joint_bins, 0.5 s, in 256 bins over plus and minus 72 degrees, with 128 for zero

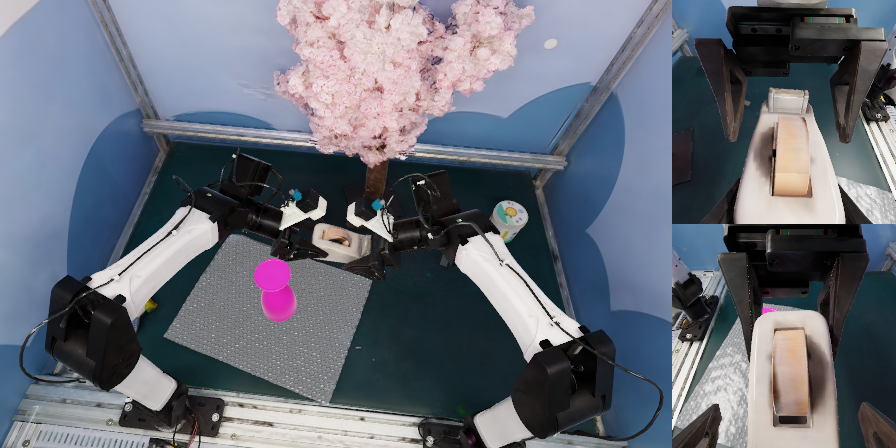R joints 25 92 80 -41 -52 -46, 295 -22 250, 0 87 -49, 100 0 -1, 94. L joints -21 91 76 -37 59 45, 299 33 250, -1 -91 -42, -100 0 3, 58. Camera -93 -13 896, 56 3 -83, 10 -99 3

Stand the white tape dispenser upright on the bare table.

109 123 134 102 121 111 255 134 119 120 130 127 126 44
